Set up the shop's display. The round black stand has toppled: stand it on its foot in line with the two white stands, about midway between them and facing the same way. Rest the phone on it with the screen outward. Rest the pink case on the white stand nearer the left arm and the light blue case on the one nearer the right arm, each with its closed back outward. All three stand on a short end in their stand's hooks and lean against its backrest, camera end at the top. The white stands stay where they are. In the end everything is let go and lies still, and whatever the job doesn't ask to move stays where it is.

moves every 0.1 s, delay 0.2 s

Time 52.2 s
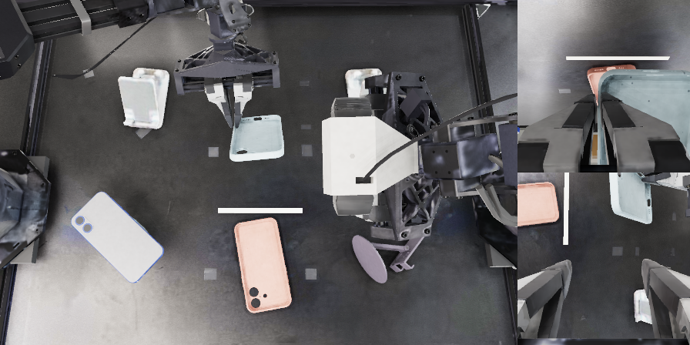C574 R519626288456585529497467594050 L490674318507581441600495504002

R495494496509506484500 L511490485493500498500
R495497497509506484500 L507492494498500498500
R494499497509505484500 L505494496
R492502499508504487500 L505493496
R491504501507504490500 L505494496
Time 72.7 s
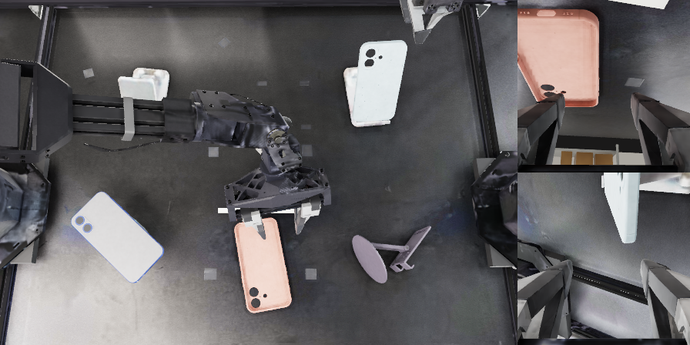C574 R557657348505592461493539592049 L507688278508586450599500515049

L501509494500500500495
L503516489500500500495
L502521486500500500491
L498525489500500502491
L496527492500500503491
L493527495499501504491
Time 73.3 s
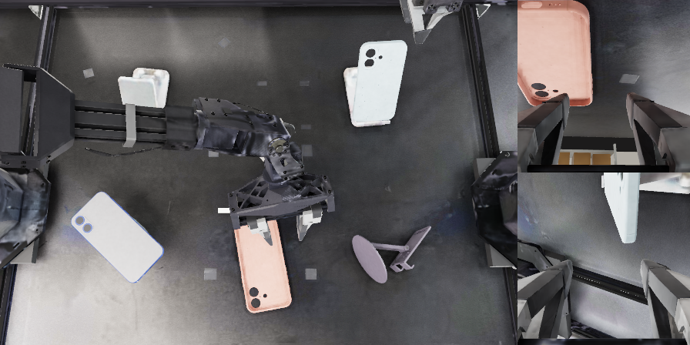C574 R557657348505592461493539592049 L509690276511586450599496516040

L492525496499501504491
L492522497499501504491
L492521497500501504491
L491522497500501504495
L491523498500501504500
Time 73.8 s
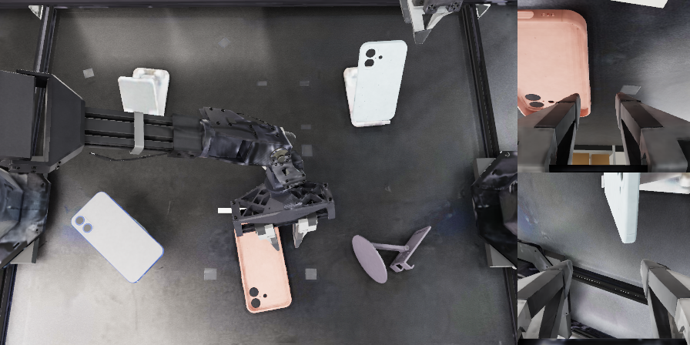C574 R557657348505592461493539592049 L509694274511586450599497516023

L491521498499501504500
L492519499499501504500
L492516499499501503500
L492515500500501503500
L492514500500501503500
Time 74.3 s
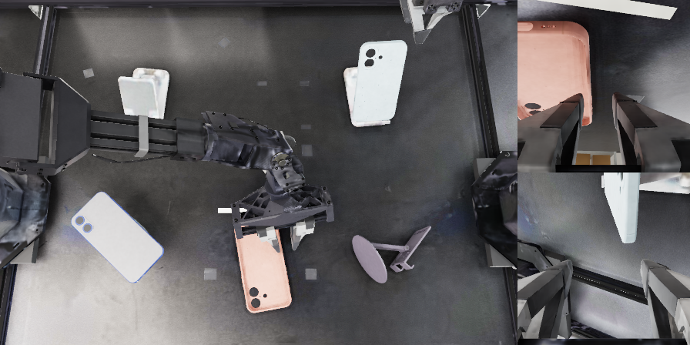C574 R557657348505592461493539592049 L509697273510586450599498516020

L493513500500501503495
L494511499500501503495
L496506500500500502491
L497504500500500501492
L499502500500500500494
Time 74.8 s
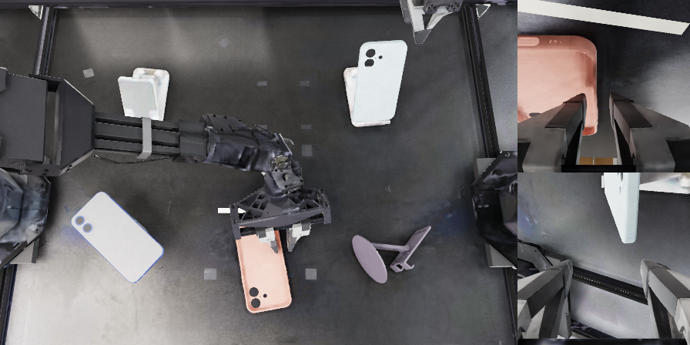C574 R557657348505592461493539592049 L508699273508586450599500515015

L500500500500500500495
L500500500500500500495
hold
hold
hold
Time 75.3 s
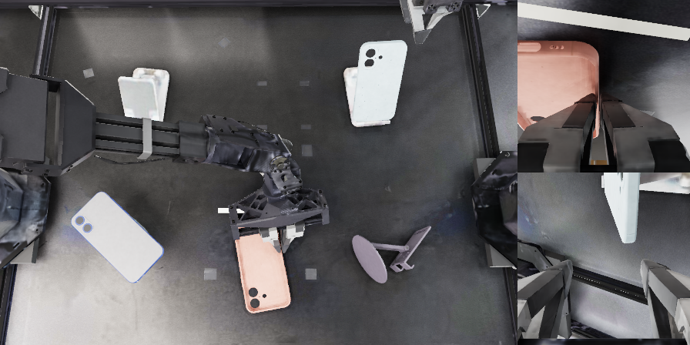C574 R557657348505592461493539592049 L507700273507586450599500515002

hold
L500500500500500500506
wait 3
L498490500500500501500
L496481499499500502500
R491500497505500505500 L494468504497501503500
R481500494510500509500 L496456510495501501500
R480498493509500508500 L501458513495500498500
R478495486510499509500 L503457520492498497500
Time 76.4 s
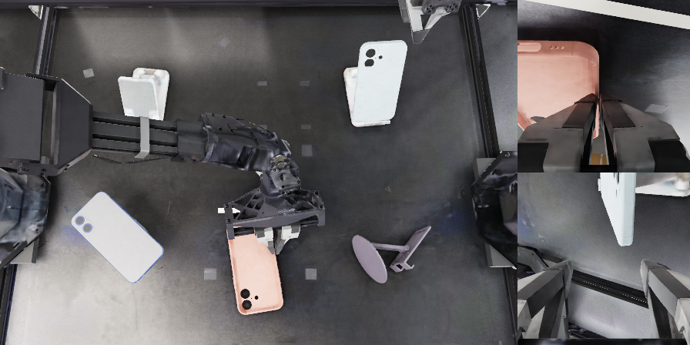C574 R556658348503593464492536593049 L504697273502585448599506513002

R477494483511500511500 L502455523488498496500
R477494482510500511500 L502456524487498495500
R476493479511499512500 L500457527485498495500
R473493476512500514500 L498456527483498495500
R479494480510500511500 L499464521487498496500
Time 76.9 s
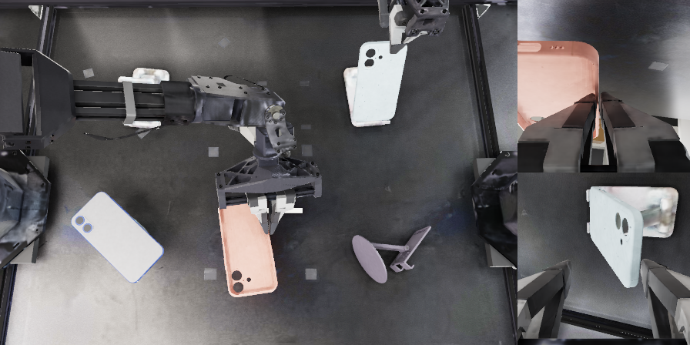C574 R546657344489597479489520597049 L502684280501576435599508512002

R478495479510500512500 L497464524487498495500
R476495477511500514500 L495462525484499495500
R482496481508499511500 L497469520488499495500
R481495479509499512500 L496468525486498495500
R478495478511500514500 L492467526483499495500
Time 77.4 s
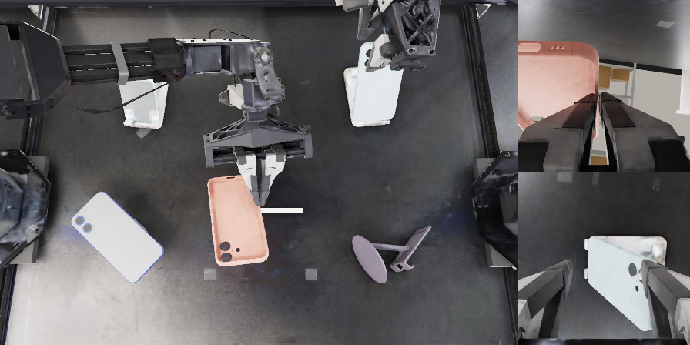C574 R536654336471596495487501599049 L498673289503560420599509511002

R474493473513500518500 L489465530480498495500
R474494471513499518500 L488468534479497496500
R476494473512498519500 L489472533480497496500
R477494475512498519500 L490473532480497496500
R479494476512498519500 L489474531480498496500
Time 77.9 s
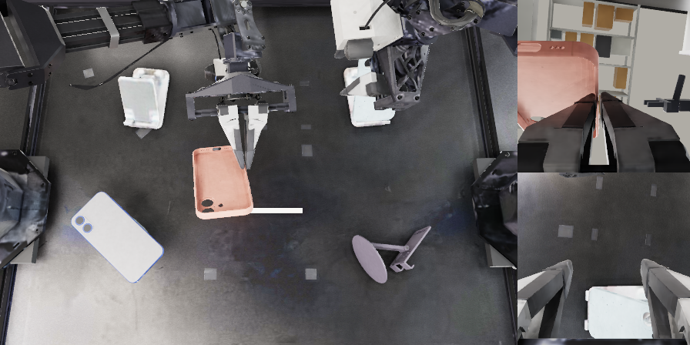C574 R526652326450586511489481598049 L493662300507537407599508510002

R481494476512497520500 L489475531480498495500
R483494477511496520500 L493482522487498496500
R484493478510496520500 L498489512494498497500
R486493479509495520500 L501493505498499498500
R487493478509493520500 L501495502
